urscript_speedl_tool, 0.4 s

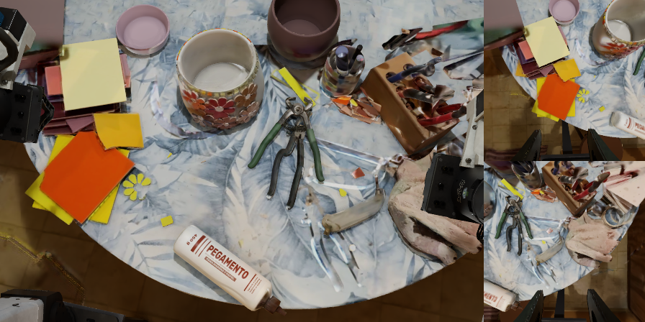R 261 577 173, 7 91 41, 98 1 -19, 44. L -278 572 272, 12 90 41, 98 -3 -21, 47. Camera 870, 0 94 33, 100 0 0

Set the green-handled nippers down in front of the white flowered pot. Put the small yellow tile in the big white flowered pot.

speedl(in_tool([0.012, -0.107, 0.105, -0.06, -0.19, 0.19]), a=5) # right
rq_move(155) # right
speedl(in_tool([-0.074, 0.069, 0.084, 0.06, -0.28, -0.27]), a=5) # left
rq_move(143) # left
